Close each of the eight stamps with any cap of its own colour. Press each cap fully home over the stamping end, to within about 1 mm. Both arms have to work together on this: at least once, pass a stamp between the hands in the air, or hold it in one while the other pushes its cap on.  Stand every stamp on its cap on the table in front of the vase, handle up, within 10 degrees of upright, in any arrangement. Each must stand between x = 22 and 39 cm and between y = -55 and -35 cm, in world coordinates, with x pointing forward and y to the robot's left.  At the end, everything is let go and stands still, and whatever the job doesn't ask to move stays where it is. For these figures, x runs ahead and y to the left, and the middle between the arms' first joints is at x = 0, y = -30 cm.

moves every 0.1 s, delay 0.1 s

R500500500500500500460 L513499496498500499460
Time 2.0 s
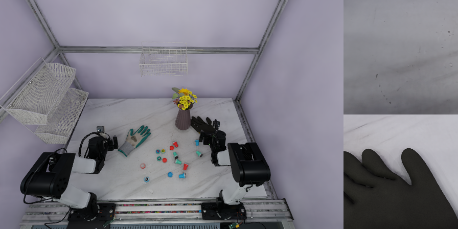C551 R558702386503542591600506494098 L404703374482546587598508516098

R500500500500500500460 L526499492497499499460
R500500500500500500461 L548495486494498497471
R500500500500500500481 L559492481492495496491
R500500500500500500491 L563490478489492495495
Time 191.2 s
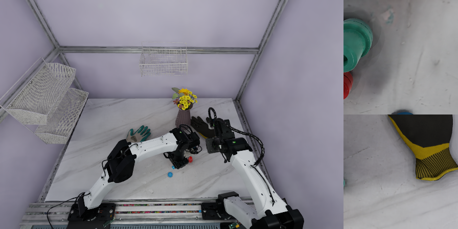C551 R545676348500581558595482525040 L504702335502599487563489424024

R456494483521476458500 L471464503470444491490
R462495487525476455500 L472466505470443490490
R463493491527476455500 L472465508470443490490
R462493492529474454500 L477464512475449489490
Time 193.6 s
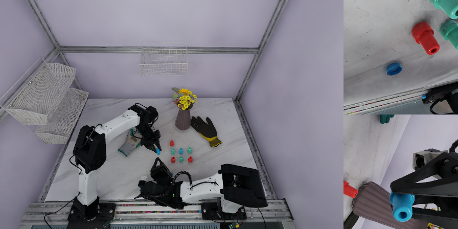C551 R486685331479525595458410514040 L484690345545581463589463527024

L499502500
L499502500
L499502500
R497502511 L499502500
R494504522499501500500 L499502500
R492506527 L499502500
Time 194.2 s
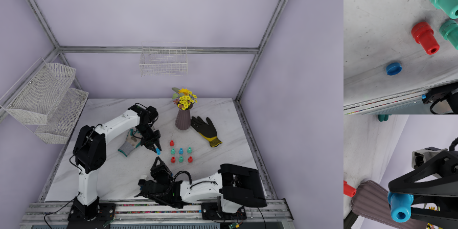C551 R487685334482524595458410515040 L484690345545581463589463527024

R489506524 L499502500
R486502516499496502500
R485500512499495503500
R486499506499495503500
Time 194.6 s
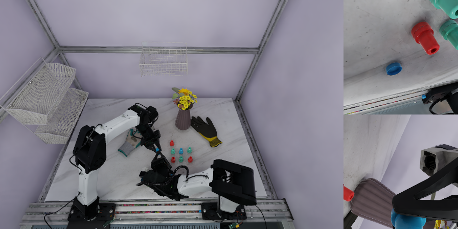C551 R486688342485524596457411516040 L484690345545581463589463527024

R488498502499495503500
R490497499499496503500
R491498499499496502500
R492499499498496502500
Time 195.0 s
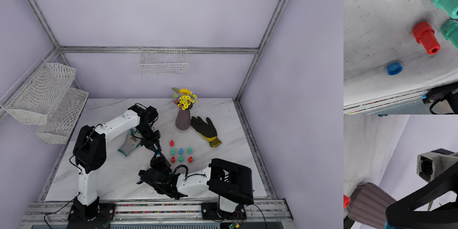C551 R485687343484524596457411515040 L484690345545581463589463527024

R492499499498496502500
R494499499499497502500
R496498499
R498498499500499501460
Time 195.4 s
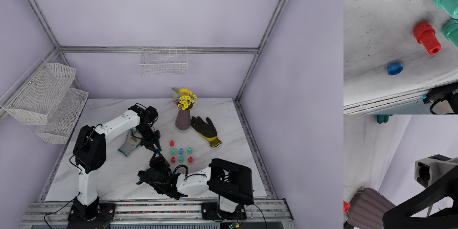C551 R484688342481525595458411515040 L484690345545581463589463527024

R499499500500500501460
R500499500500500500484
R500498500500500501485
R500499500500500501485
L500500501501500500516
L500500501501500500516
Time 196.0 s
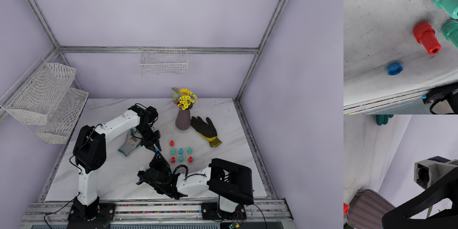C551 R484688342481525595458411515017 L484690345545581463589463527025

L500500501501500500514
hold
R501497494 L497494502
R502496489 L495489503
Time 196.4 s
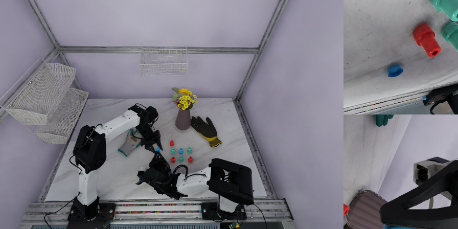C551 R483688342480525595458411515017 L484690345545582464589463526039

R508498480494499499490 L478485502512507502511
R513499473489497498490 L461481500524514504511
R524507470475492496490 L447485496538522507506
R531519468462487493490 L444489495549528508500
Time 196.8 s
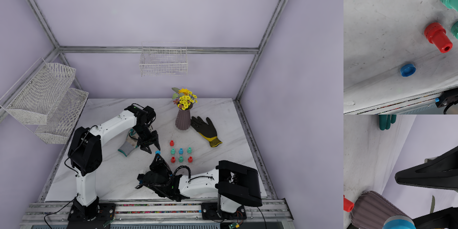C551 R484685335474533591459411520017 L475687343539588473592463512049

R540533469452484488490 L445498497556532510500
R541544467445480485490 L450504503560534510500
R537551464447479485490 L459503510556532509500
R532553460450478486490 L466499515552529508500
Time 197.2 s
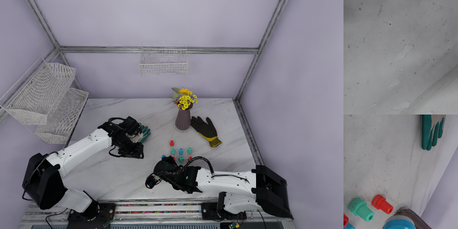C551 R495689332466568565451428550017 L455689334527596509592477467049

R520547463462481489490 L476494519542522506500
R511538469472485492490 L482493518532517505500
R504527476482489494490 L493491518521511503500
R504520482488492495490 L499491517514506501500
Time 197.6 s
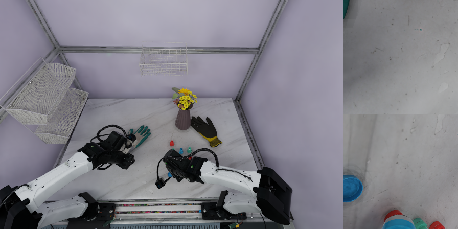C551 R499699326464586538440448561017 L447690335527590534583496445049

R506513487493495496490 L502493514509503500500
R507510490495497496490 L502494511507502499500
R508510491495497495490 L502494510505501499500
R508510492496498495490 L502493509505500499500
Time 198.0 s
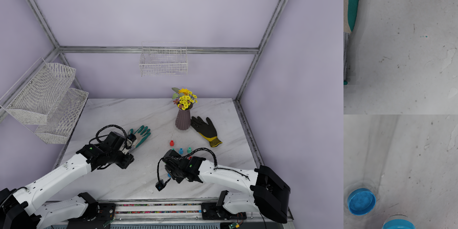C551 R498700325463587534438450561017 L447690336527589537582499443049

R508509493496498496490 L502494508504500499500
R506508495497499497490 L502495505503500499500
R505506496498500497490 L502496504
R504506497 L501497502
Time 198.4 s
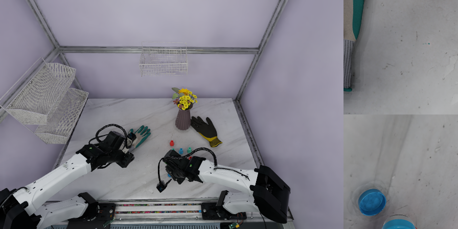C551 R500701323465588531436453561017 L448689338527588539582500442049

R503504498 L501498501
R502502499 L500498501
L500498500
L500498500
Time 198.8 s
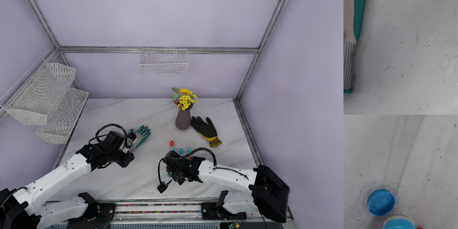C551 R501703323467589530436455562017 L448688338528587540582500443049

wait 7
R499504501
R499509501
R499514502
R497517502
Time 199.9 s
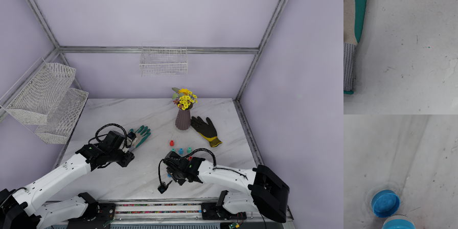C551 R502705322468590529435456562017 L448688338528587540582500443049

R495510503
R494503504502500503490
R493498505502500504490
R495499503
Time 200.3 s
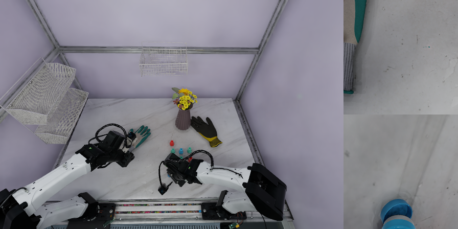C551 R501708322468590530435456562017 L448688338528587540582500443049

R496498502
R496498502
R497498502
R498499501
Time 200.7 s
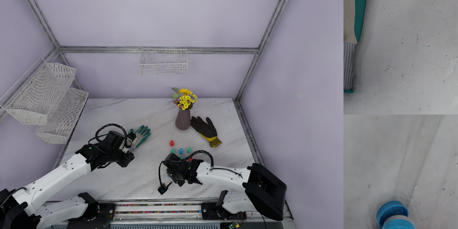C551 R501708323466589530436455562017 L448688338528588540582500443049

hold
hold
hold
hold
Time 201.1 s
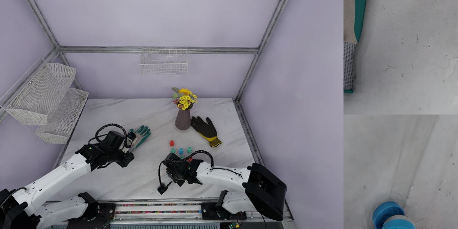C551 R500708323466589531436454562017 L448688338528588540582500443049

R500503500 L489499499499496500500
R500506500 L478498499498492500500
R502507499 L457496497495482501500
R503507497 L443497493491474503500
R504504496 L435498490488468503500
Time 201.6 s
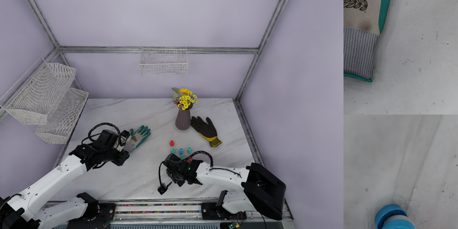C551 R501709323466589531436454562017 L437686339521588543590500457049

R505503495 L433499487486465503500
R507503494 L440502486487469503500
R508503493 L448503486488475503500
R508504493 L464503487491484502500
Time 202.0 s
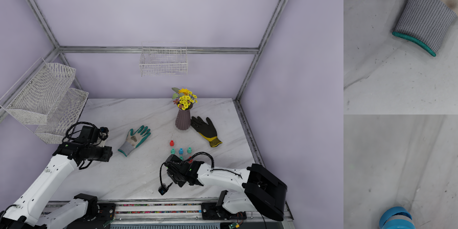C551 R501710322465588532437452561017 L416684337505592538600499491049

R507505494 L475503490493490502500
R506505494497500496490 L488504492494496501500
R505505495495500494490 L494504495496499501500
R504506496491500490490 L497504496496500501500
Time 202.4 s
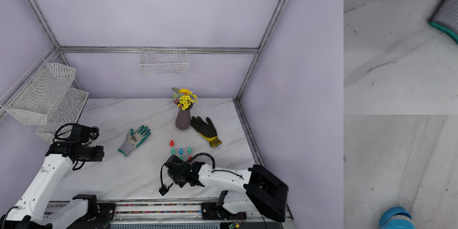C551 R501710322464588532437452561017 L410683336501594535600499501049

R504507497487500486490 L499505497497501501500
R503507496483500483490 L499504498
R506508494481500481490 L499504498
R508509492479499480490 L499504498
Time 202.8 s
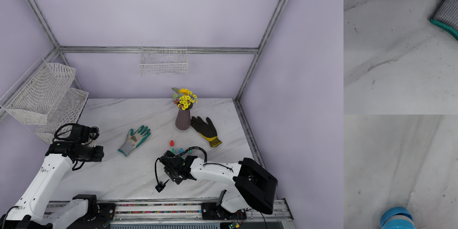C551 R498710325475594524433466566017 L410684335501594534600499500049

R510510490479498480490 L499503498
R512511489479498481490 L499502499
R513512488480498482490 L499502499
R513511487485499486490
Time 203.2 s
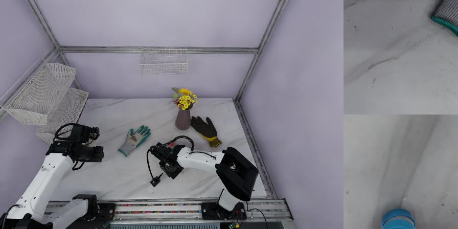C551 R497710327489599510430485569017 L410684335500594533600500500049

R513510486489499490490
R514505486491499492490
R514500486491499493490
R514493486491499493490
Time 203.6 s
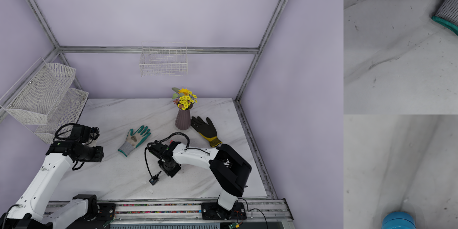C551 R497710326492599507429489570017 L410684335500594533600500500049

R512487487492499494490
R521470497494501496490
R530455505495503497490
R550450516496508498490
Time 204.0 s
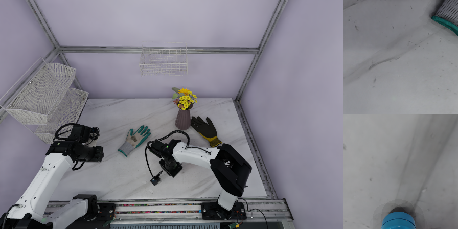C551 R502706327497600503431495572017 L410684335500594533600500500049

R564451522496510499490
R576468523495511498490
R579482523494510498490
R567498518494506498490
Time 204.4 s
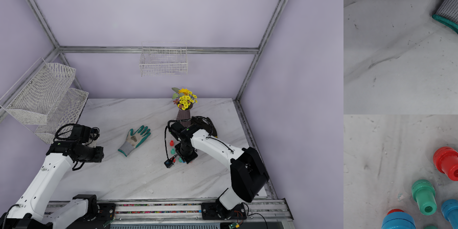C551 R524694340497600505446494584017 L410684335500595533600500500049

R555508513495502499490
R534515503495498500490
R519517499496496501490
R506511497497495501490
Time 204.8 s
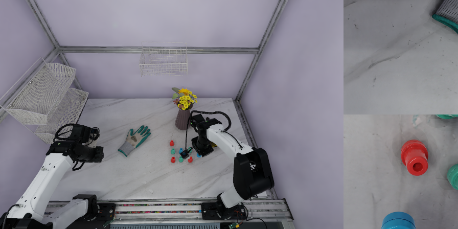C551 R539697346499600504452496587017 L410684335500595532600500500049

R501507496497496501490
R499503496497497501490
R500503494496498501490
R500503492496498501490
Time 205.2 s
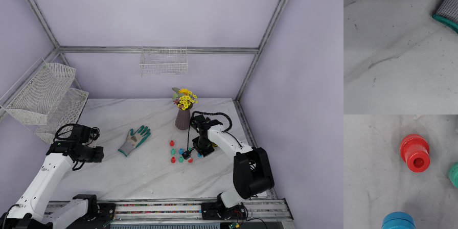C551 R539698347498600505450495586017 L410684335500595532600500500049

R500503492495499501490
R500502492496499500490
R500501493496499500490
R501500494
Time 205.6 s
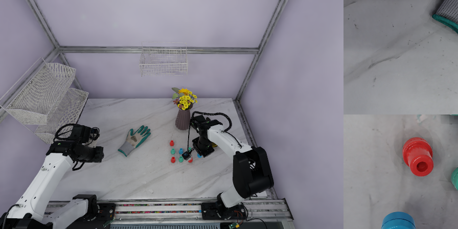C551 R539699346498600503449497586017 L410684335500595532600500500049

R500500496
R500500498
hold
hold
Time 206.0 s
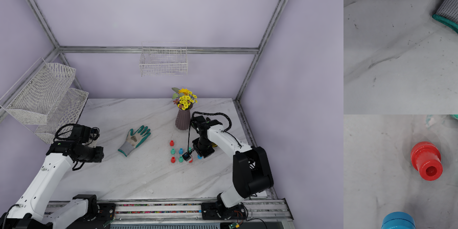C551 R539699344498600500448499585017 L410684335500595532600500500049

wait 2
R500507501
R500514502
R500521502
R499525503
R499522506503501501490
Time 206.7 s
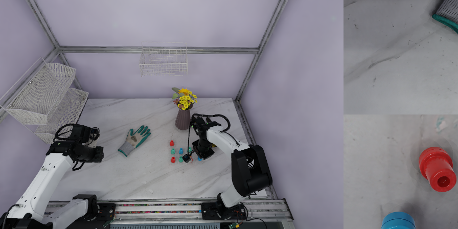C551 R540704343499600498448501585017 L410684335500595532600500500049

R498519507504501501490
R498514508504501501490
R498511508504501501490
R498509507503501501490
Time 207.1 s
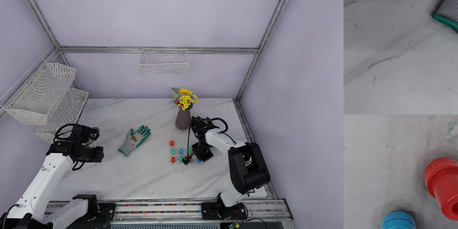C551 R540709343499600499448501586017 L410684335500595532600500500049

R499508505503501501490
R499507505
R499507504
R499508504
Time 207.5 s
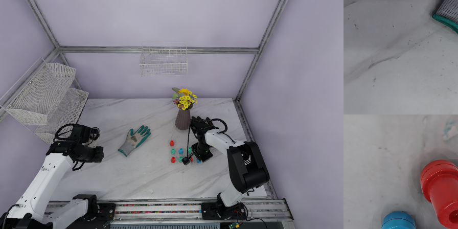C551 R539710344498600499448500586017 L410684335500595532600500500049

R499508504
R499505503502501501514
R500501503502501500513
R499500503502501500511
R500497503
R500484503
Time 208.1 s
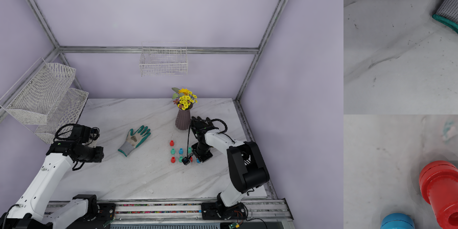C551 R539711344498600500448499586028 L410684335500595532600500500049

R500472503
R504461502503513503500
R509456501505525505500
R517460495506541508500
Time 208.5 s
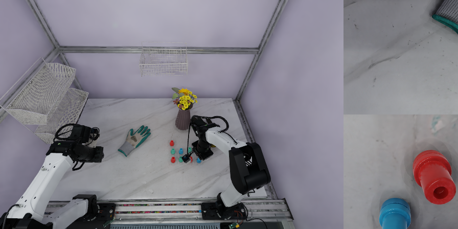C551 R540703345497600501455498589028 L410684335500595533600500500049

R520467493506551509500
R521474493506558511500
R520481492505561512500
R520486492505562512500
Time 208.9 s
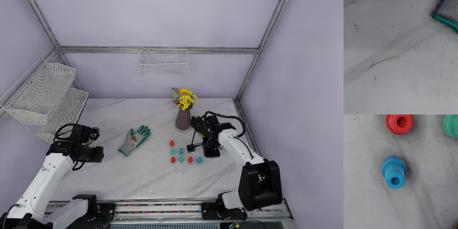C551 R548694343491599512507489599028 L410684335500595533600500500049

R519487494506563513500
R520487495507564513500
R521486498508564513500
R522486499508564513500
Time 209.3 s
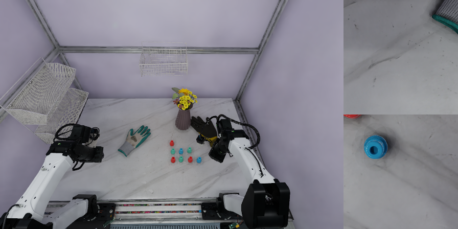C551 R556690340491597522564489576028 L410684335500595533600500500049

R524486499508564513500
R524487499508558512500
R523487500508552510500
R519489500507540507500
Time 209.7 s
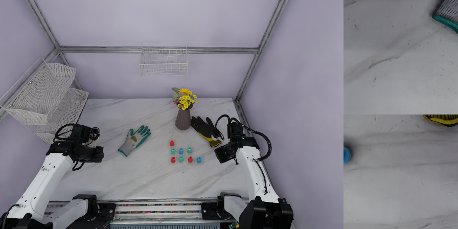C551 R563686339496595531596495528028 L410684335500595533600500500049

R515490501506531505500
R511493502505520502500
R508495503504512500500
R506495504504507499500
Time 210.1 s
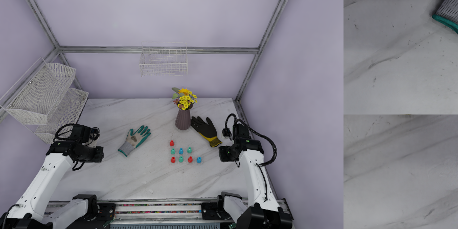C551 R566685338498595532600500506028 L410684335500595533600500500049

R506495505504505498500
R506495506505504498500
R506495506505504498500
R505495506505503498500
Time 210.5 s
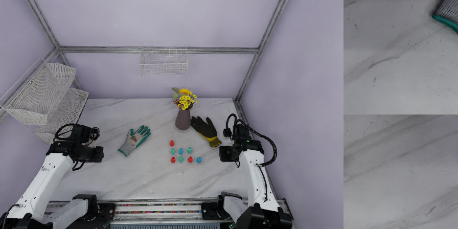C551 R566685338498595532600501503028 L410684335500595533600500500049

R504496506504502498500
R502498505502501499500
R501500503
hold
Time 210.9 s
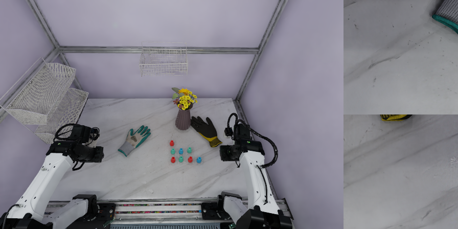C551 R567684339500594535600499501028 L410684335500595533600500500049

hold
hold
hold
hold
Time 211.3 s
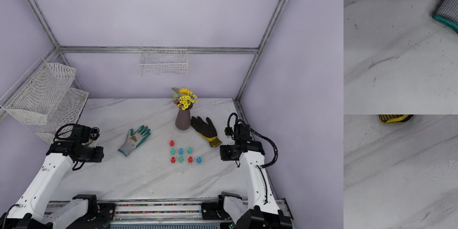C551 R567684339500593536600499501028 L410684335500595533600500500049

hold
hold
hold
hold
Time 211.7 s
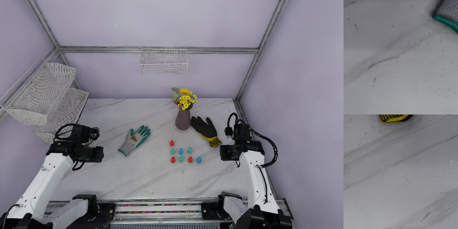C551 R567684339500593536600499501028 L410684335500595533600500500049

hold
hold
hold
hold
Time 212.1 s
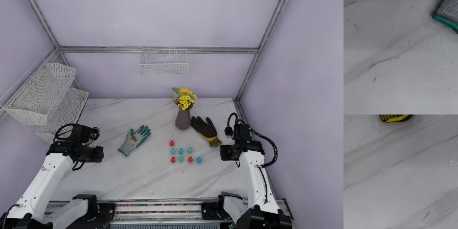C551 R567684339500593536600499501028 L410684335500595533600500500049

hold
hold
hold
hold
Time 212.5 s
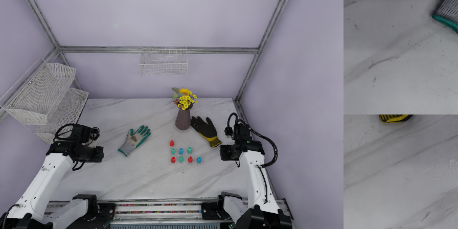C551 R567684339500593536600499501028 L410684335500595533600500500049

done
